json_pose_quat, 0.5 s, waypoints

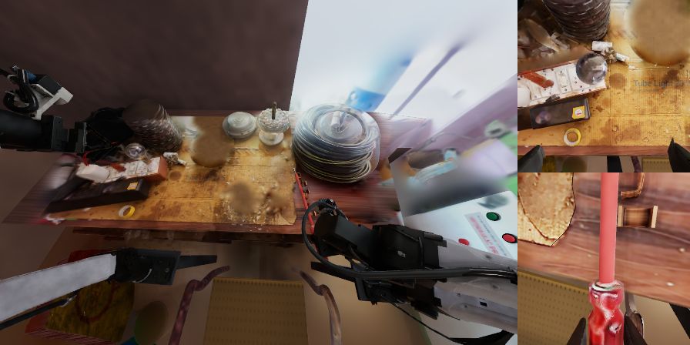R 119 -167 42, 19 21 -96, 21 -96 -17, 26. L 271 447 298, 46 1 -89, 2 -100 0, 92. Camera 62 6 559, 49 5 -87, 6 -100 -3
{"right": {"position": [0.119, -0.167, 0.042], "rotation": [0.097, -0.985, -0.094, -0.108], "gripper": 0.026}, "left": {"position": [0.271, 0.447, 0.298], "rotation": [0.004, -0.972, -0.008, -0.235], "gripper": 0.092}}

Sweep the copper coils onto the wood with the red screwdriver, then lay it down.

{"right": {"position": [0.120, -0.169, 0.044], "rotation": [0.095, -0.985, -0.090, -0.114], "gripper": 0.000}}
